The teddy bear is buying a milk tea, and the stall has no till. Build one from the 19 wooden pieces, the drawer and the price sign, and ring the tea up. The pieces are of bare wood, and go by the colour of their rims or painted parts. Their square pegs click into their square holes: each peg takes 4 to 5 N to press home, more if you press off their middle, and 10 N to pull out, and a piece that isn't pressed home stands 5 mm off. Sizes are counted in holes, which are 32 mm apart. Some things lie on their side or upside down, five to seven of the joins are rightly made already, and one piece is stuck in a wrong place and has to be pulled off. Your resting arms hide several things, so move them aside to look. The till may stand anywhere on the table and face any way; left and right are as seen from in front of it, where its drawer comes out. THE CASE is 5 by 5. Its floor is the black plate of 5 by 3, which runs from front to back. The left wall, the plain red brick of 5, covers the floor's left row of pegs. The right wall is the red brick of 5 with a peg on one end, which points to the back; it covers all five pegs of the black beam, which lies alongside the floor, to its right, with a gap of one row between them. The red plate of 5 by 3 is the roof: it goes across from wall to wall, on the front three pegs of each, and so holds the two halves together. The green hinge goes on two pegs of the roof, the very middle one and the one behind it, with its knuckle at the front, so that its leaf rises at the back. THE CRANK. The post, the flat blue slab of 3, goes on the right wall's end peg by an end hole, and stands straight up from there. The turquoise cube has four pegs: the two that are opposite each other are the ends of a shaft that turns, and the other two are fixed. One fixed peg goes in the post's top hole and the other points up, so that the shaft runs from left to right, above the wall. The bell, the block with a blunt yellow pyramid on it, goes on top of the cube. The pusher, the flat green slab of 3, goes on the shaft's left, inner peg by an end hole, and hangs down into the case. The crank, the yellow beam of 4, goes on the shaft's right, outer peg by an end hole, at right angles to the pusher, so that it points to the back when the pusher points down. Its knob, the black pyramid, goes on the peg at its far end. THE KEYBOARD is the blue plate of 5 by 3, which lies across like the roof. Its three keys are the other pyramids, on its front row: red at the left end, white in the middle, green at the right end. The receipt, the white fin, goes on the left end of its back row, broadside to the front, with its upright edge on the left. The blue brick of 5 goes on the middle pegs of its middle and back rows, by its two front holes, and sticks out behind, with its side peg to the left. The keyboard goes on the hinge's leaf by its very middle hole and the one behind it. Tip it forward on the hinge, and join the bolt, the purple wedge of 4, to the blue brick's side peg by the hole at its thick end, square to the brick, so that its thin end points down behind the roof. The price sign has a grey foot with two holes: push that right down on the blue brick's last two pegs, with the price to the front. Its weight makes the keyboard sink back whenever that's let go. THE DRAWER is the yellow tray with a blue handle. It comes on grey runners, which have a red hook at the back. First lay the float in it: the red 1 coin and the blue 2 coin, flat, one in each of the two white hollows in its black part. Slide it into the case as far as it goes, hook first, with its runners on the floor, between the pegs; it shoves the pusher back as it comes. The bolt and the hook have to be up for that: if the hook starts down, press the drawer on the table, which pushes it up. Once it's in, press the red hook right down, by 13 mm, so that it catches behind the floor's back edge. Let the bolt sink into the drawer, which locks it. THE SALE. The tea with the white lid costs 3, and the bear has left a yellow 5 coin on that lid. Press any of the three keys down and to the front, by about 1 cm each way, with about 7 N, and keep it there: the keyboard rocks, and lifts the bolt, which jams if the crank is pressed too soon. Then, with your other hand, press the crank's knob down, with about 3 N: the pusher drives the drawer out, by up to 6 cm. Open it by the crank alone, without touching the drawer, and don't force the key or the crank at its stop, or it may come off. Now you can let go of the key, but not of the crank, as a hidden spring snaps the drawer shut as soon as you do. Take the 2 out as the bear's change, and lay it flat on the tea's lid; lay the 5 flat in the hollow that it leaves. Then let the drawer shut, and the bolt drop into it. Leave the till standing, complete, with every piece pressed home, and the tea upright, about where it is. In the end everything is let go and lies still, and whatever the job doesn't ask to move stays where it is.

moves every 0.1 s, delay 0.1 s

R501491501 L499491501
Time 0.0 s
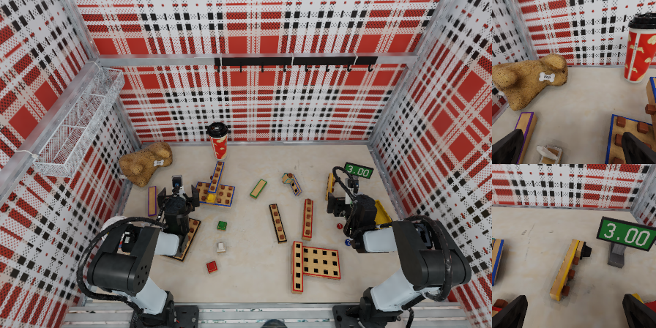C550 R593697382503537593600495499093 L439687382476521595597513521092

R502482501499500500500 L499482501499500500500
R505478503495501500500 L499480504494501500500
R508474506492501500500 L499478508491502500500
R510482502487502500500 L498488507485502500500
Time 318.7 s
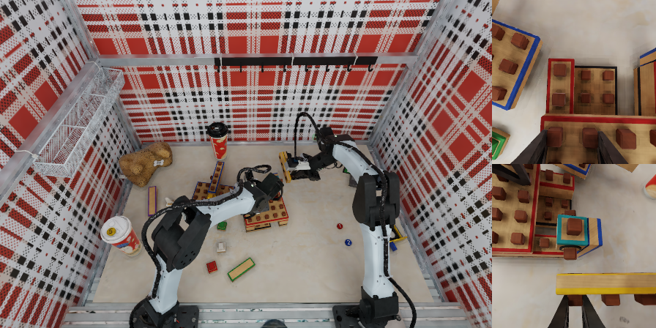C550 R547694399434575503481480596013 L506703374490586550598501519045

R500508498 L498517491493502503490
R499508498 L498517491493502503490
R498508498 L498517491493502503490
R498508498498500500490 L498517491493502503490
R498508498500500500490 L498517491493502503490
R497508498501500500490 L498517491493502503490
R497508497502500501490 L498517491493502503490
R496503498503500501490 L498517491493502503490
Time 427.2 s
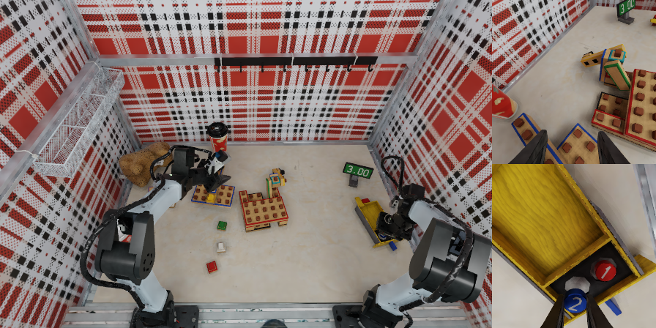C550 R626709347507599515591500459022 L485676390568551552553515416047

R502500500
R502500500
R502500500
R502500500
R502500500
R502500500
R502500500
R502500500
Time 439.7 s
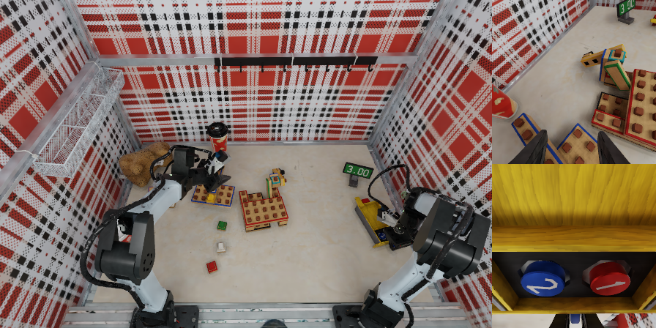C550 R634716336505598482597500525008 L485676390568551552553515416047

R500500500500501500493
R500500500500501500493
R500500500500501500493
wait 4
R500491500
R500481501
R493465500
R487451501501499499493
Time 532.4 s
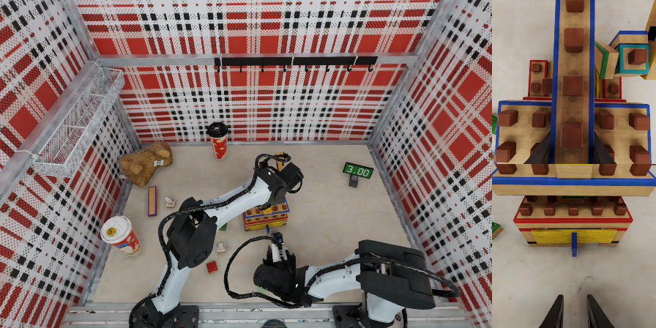C550 R525708334486550585599499517023 L518689373490586549598502517031

R500500500500500500514 L500500500500500500517
R500500500500500500514 L500500500500500500517
R500500500500500500508 L501500500500500499513
hold
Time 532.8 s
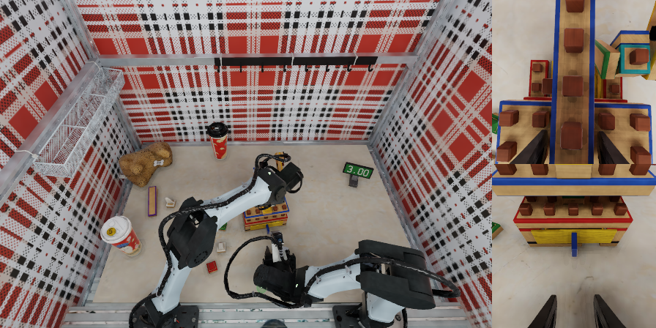C550 R525708334486550585599499517036 L518689373489587549598502518046

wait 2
L503492495
L504484490
L504472484497501498500
L502464479494500497500
L499467479488500493500
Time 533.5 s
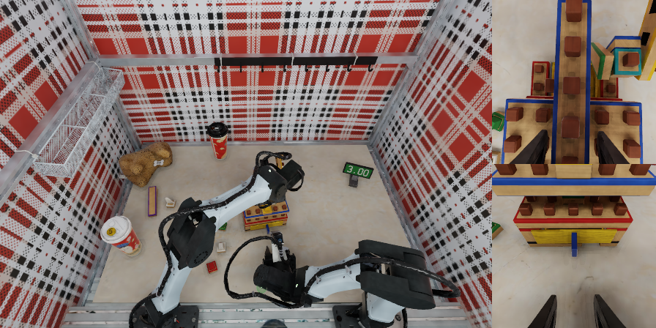C550 R525708334486550585599499517036 L518684373490587549598501518047

L495475481482500489500
L492486483478501487500
L489490486476500486500
R502492497498500499500 L492493487475501484500
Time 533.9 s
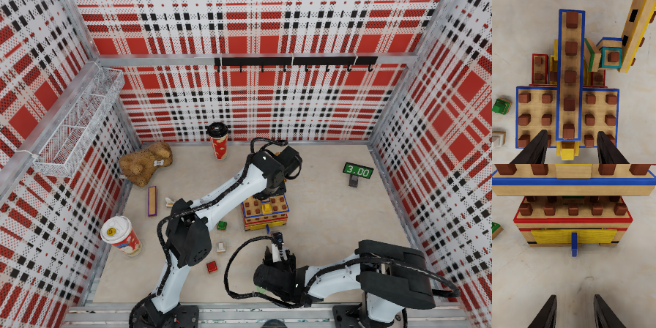C550 R525708334486550585599499517036 L518675371500592539598492519047

R505484495496500498500 L498495485476503483500
R508473494493500497500 L502500484476504482500
R510466493491500497500 L503502484476505481500
R509468499486500494500 L504501487478505479500
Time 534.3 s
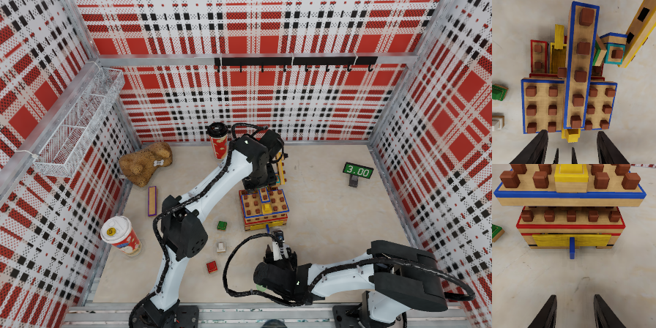C550 R525702334487553584599498516036 L515672372515597521595480524047

R509475504481500490500 L505499489479504478500
R508481513476500488500 L506499490481504477500
R506484514473498487500 L507500491482504476500
R505485516471496488500 L507501492483504474500
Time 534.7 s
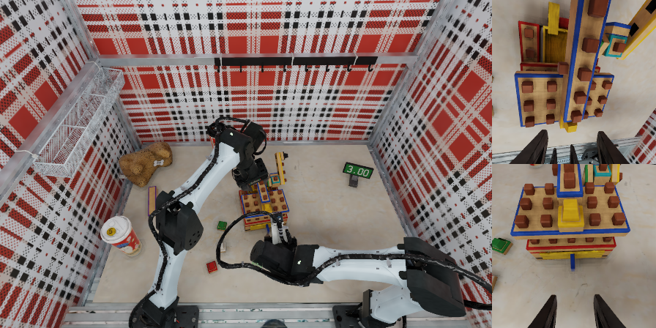C550 R524688340491566574599499513036 L512672373536593504589465530047

R504489515470495488500 L506503494484503473500
R505491514470494490500 L506501496487503472500
R504489513470493492500 L506496498490503471500
R505495503476493494500 L509490496494503476500
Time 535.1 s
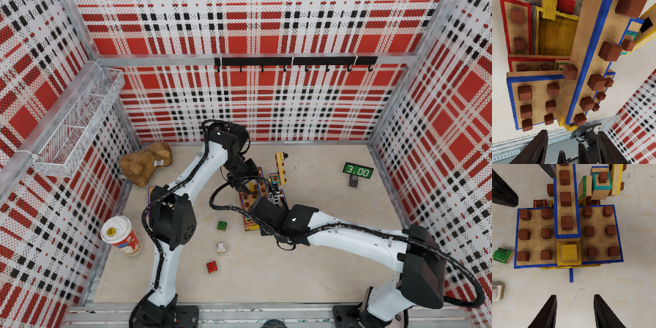C550 R523680350495580559599498512036 L510677374552585492581455537047

R500495503479494496500 L507488497496503475500
R499497503481494496500 L506489497497502475500
R495496504484495497500 L504489495497502478500
R497503507487496498500 L505489496500502483500
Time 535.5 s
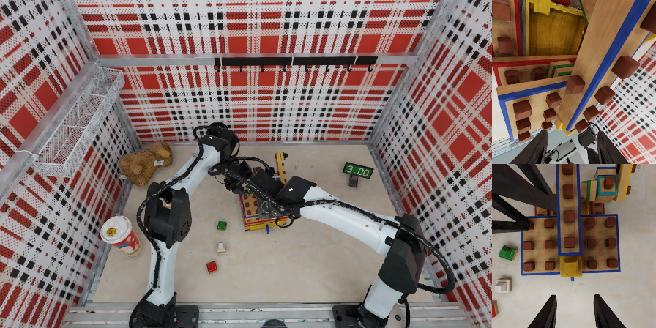C550 R521675356495589545599499515036 L509681375565574487572444542047

R498509504488497498500 L509488495503503486500
R496513505490497498500 L509491492502503489500
R495511504491497499500 L508491492502503491500
R497511500493497500500 L508486493502502492500
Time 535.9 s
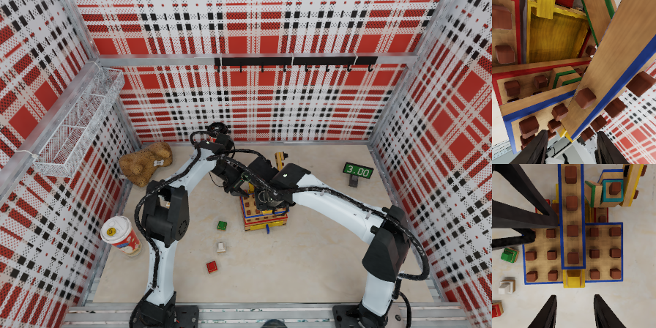C550 R520676360495592538599499515036 L509684375570570486568440543047

R499510497495497500500 L507483493502502492500
R500511496496498500500 L506483491502502493500
R500514496497498500500 L506483490501502493500
R500517496497498500500 L506482490501502493500
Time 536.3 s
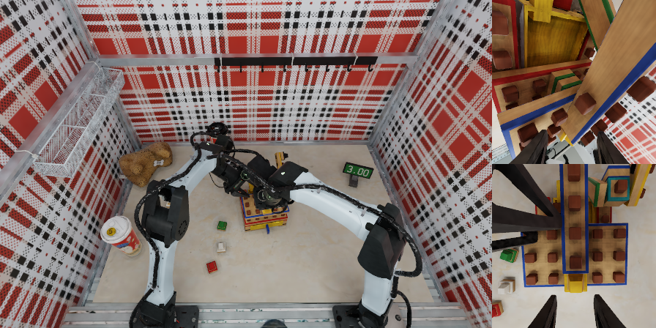C550 R520678360495593536599499516036 L509685376571569487567439542047

R500516496497498500500 L506482490500502493500
R499510497 L506482490500502493500
R498506498 L506482490500502493500
R499505498 L506482490500502494500
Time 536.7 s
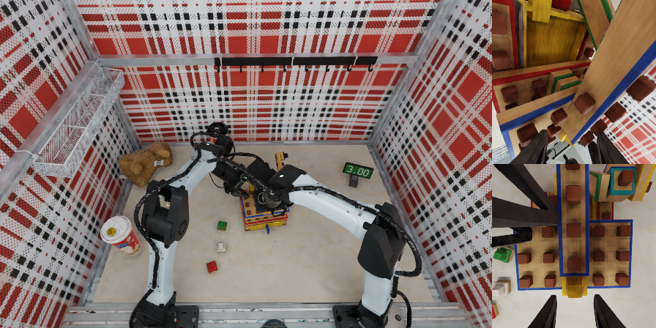C550 R520681360496594535599498516036 L509685376571569487567438542047

R500506497 L505482490500502494500
R500506497 L505482490500502494500
R500506497 L505482491500502494500
R500505497 L505482491500502494500
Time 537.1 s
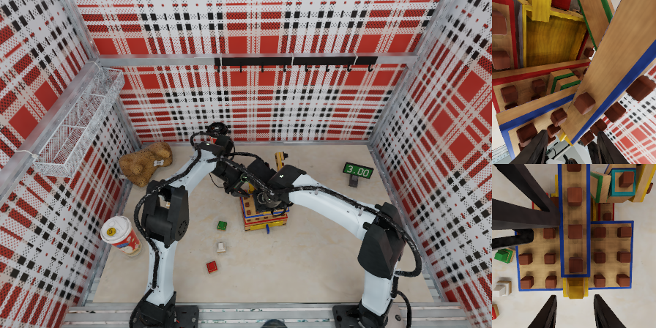C550 R520681360495593535599499516036 L509685376572569487567438542047

R500505497 L506482491501502494500
R500505497 L506482491501502494500
R500505497 L506482491501502494500
R500505497 L505482491500502494500
R501505497 L505482491500502494500
R501504498 L505482490500502494500
R500502498 L505482491501502494500
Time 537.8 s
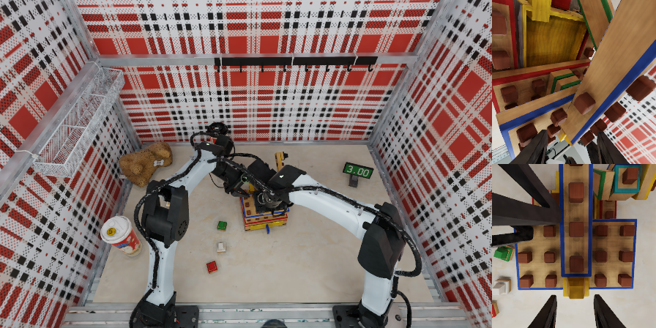C550 R520682360495594533598499517036 L509685376572569487567438542047

L506482491501502494500
L506482491500502494500
L505482490500502494500
L505482490500502494500
L506482491501502494500
L506482491501502494500
L505482491500502494500
L505482491500502494500
L505482490500502494500
L506482491501502494500
L506482491501502494500
L505482491500502494500
L505482491500502494500
L505482491500502494500
L506482491501502494500
L506482491501502494500
L506482491501502494500
L505482491500502494500
L505482491500502494500
L505482490500502494500
L506482491501502494500
L506482491501502494500
L505482491500502494500
L505482491500502494500
L505482490500502494500
L506482491501502494500
L506482491501502494500
L505482491500502494500
L505482491500502494500
L505482491500502494500
L506482491501502494500
L506482491501502494500
L506482491501502494500
L505482491500502494500
L505482490500502494500
L505482490500502494500
L506482491501502494500
L505482491500502494500
L505482491500502494500
L505482491500502494500
L506482491501502494500
L506482491501502494500
R500501501 L505482491501502494460
R500503501 L505482491500502494460
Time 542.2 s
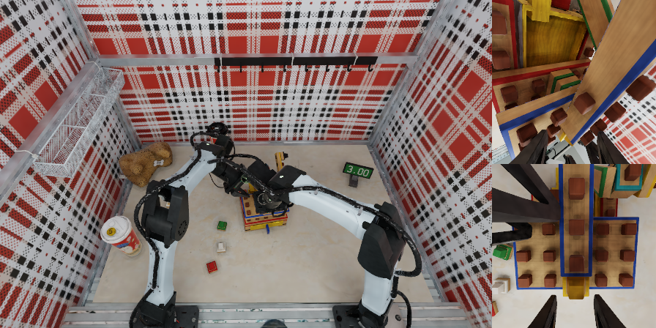C550 R520682359495594533598499517036 L509685376572569487567438542027

R500505501 L505482491500502494474
R500506501 L505482491500502494500
R500506501 L506482491501502494500
R500506502 L506482491501502494500
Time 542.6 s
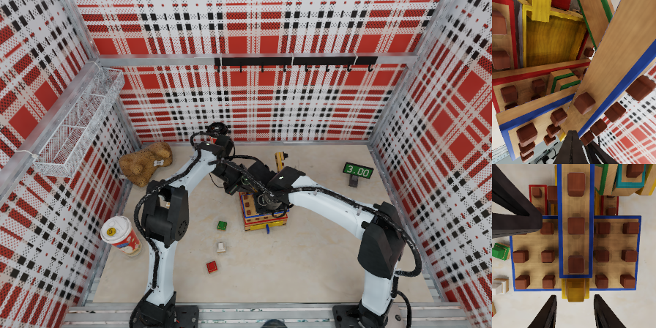C550 R520684359495594533598499517036 L509685376572569487566438542000

R500505502 L505484492501502494500
R500504502 L504487492500502495500
R499502502 L504489492499502495500
R500501502 L504490492499502496500
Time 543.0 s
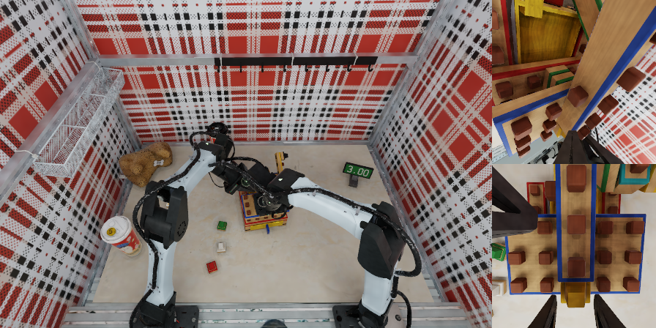C550 R520686359495594533598499518036 L510683376573567488566437541000

R500499502 L504490492500502496500
L504490493500502496500
L504490493500501496500
L503490493500501496500
L503490492499501496500
L504490492499501496500
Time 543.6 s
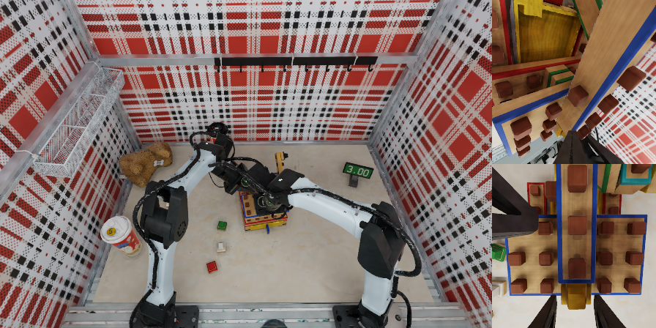C550 R520686359495594533598499518036 L510683375573567487566437541000

L504490492500501496500
L504490492500501496500
L503489493500501496500
L504489494500501496500
L504488494500501496500
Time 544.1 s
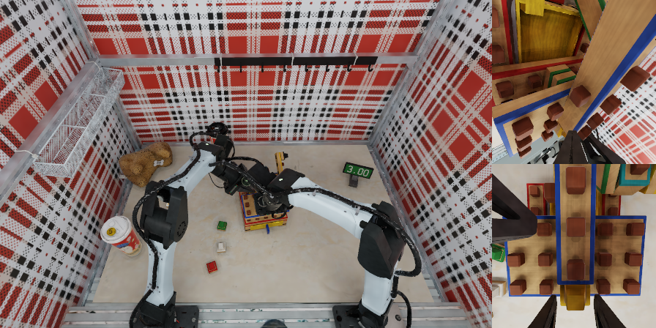C550 R520686360495594533598499518036 L509683375573567487566437541000

L504488494500501496500
L504488494500501496500
L504488494500501496500
L504489494500501496500
L503490494500501497500
L502493495
L502497496
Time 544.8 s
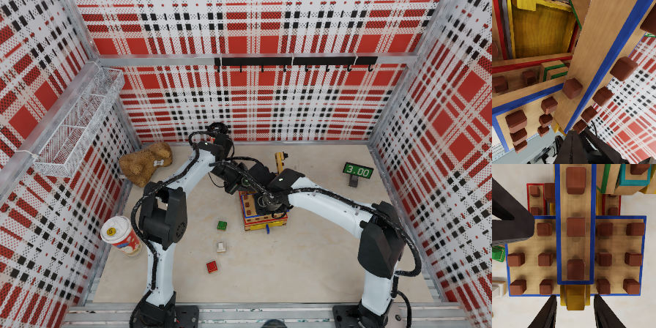C550 R520686360495594533598499518036 L510681375574566488564435540000

L501499496
L501499496
L501499496
L501499496
L501499496
L500499497
L500498498
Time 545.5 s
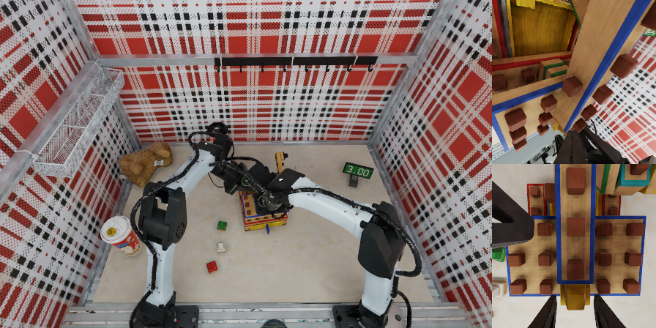C550 R520686360495594533598499518036 L510681374575565487564435541000

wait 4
R500502500
R500503500
R500505500
R500507500
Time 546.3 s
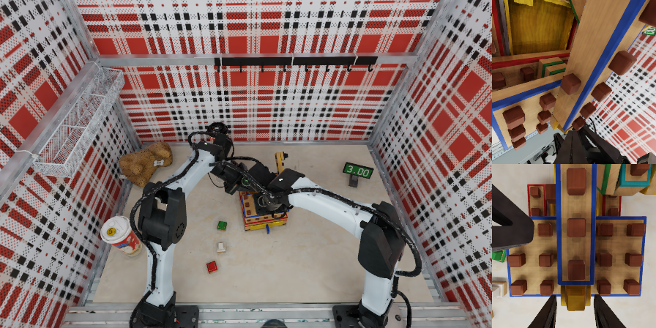C550 R520686360494594533598500518036 L510680374575565487564434540000

R500508500
R500508500
R500508500
R500508500
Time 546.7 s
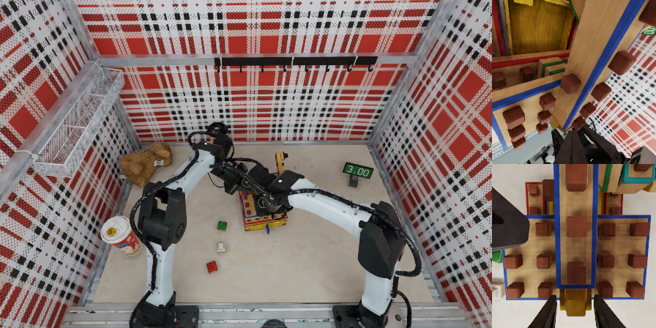C550 R520687360494594533598500518036 L510680374575565487564434540000

R501506500
R500504500
R500502501
R500502500
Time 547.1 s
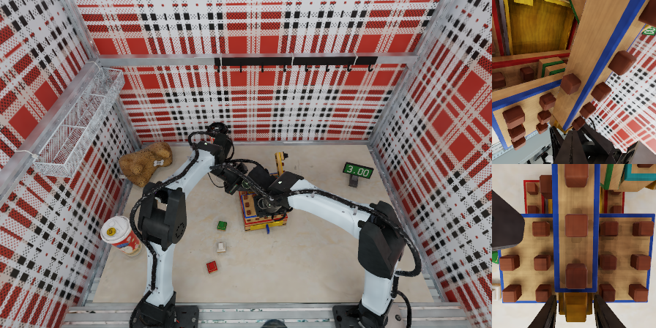C550 R520689360494594533598500518036 L510680374575565487564434541000

R501502500
R500502500
R500502500
R500502500
R500502500
R501502500
R500502500
R500502500
R501502500
R501502500
R500502500
R500502500
R500502500
R500502500
R500502500
R500502500
R500502500
R500502500
R500502500
R500502500
R500502500
R500502500 L500502500
R500503500 L501505500
R501503499 L501509500
R501503499 L501512500
R501503499 L501512501
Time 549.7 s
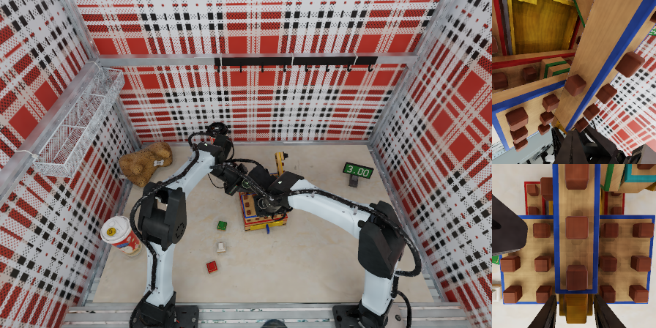C550 R520689360494594534598500518036 L510682373575565487564435541000

L501509501
L502509502
L502509502
L502509502
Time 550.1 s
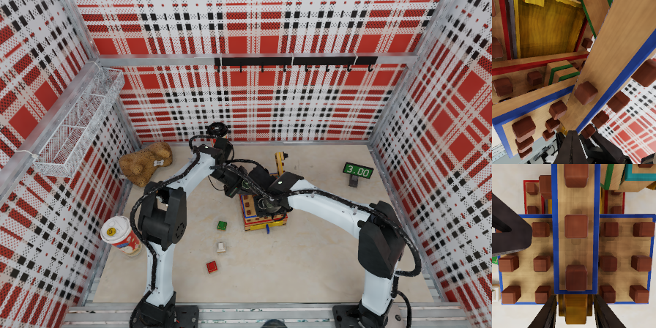C550 R520689360494594533598500518036 L510684373575565487564435541000

L502509501
L502509501
L502507501
L502505501
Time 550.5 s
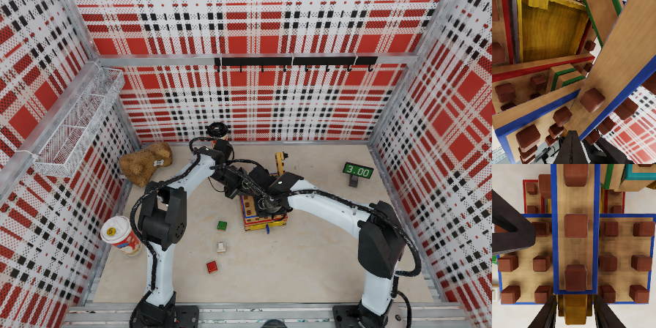C550 R520689360494594533598500518036 L510686373575565487564435541000

L502504502
L502504501
L502504501
L501504501
L501504501
L501504501
L501504501
L501504501
L501504500
L501504500
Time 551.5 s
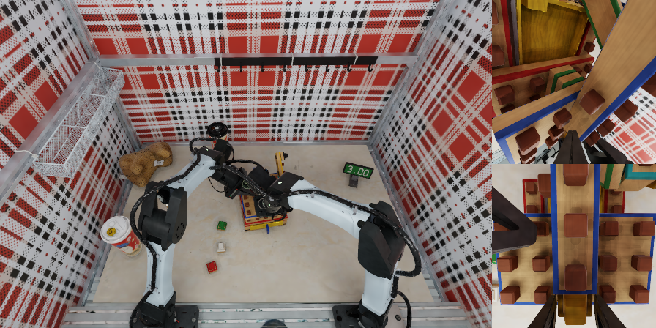C550 R520689360494594533598500518036 L510686374575565487564435541000

L501504500
L501504500
L501504499
L501503500
L501503499
L501503499
L501504499
L501504499
L501504499
L501504499
L501504499
L501503499
L500503500
L500503500
R500500500500501500481 L500503500
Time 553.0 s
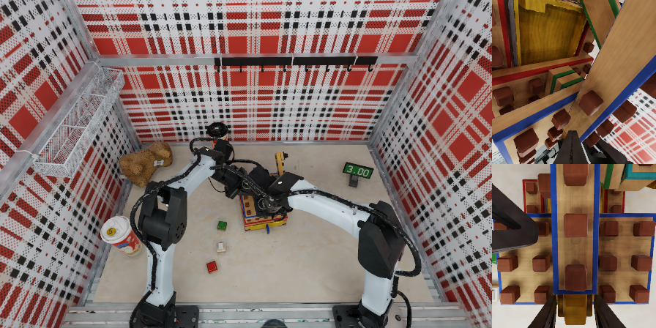C550 R520689360494594533598500518036 L510686374575565488564434540000

R500500500500501500481 L500503500
R500500500500501500488 L500503500
R500500500500500500488 L500503500
R500500500500500500488 L500503500
L500503500
L500504501
L500504501
L499504501
L499506501
L499507501
L498508501
L498510500498500501500
L498509500
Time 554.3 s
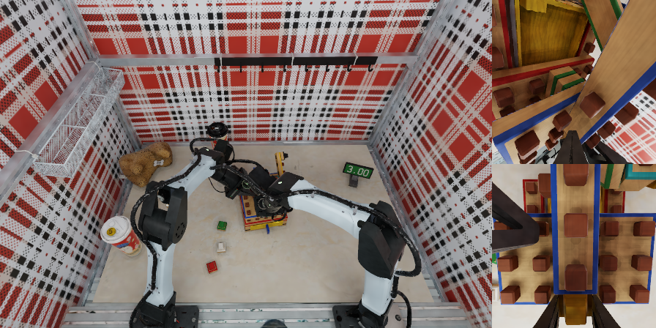C550 R520689360494594533598500518030 L510687374575565487564434541000

L498508500
L498507500
L498506500
L498506500
L498506500
L499506500
L499506500
L499506500
L498506500
L498506500
L499505500
L499506500
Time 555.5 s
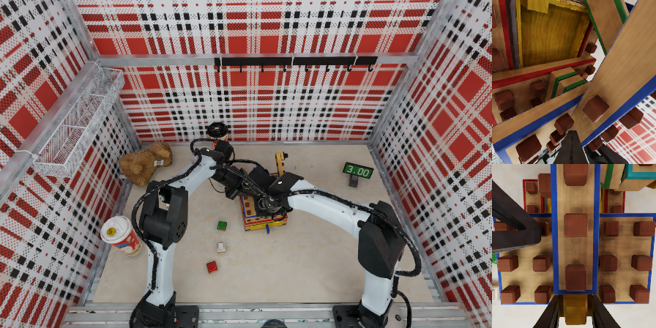C550 R520689360494594533598500518030 L510687374575565487564434541000

L499506500
L499505500
L498505500
L498505500
L498506500
L499505500
L499505500
L499506500
L499505500
L498505500
L498506500
L498506500
L496514498498500504500
L494522496496499506500
L490533493494499509500
L487543491491499512500
R499496501501500501490 L484549490490498514500
R498493502502500502490 L482556487489498517500
R497489503503500502490 L482555488489498518500
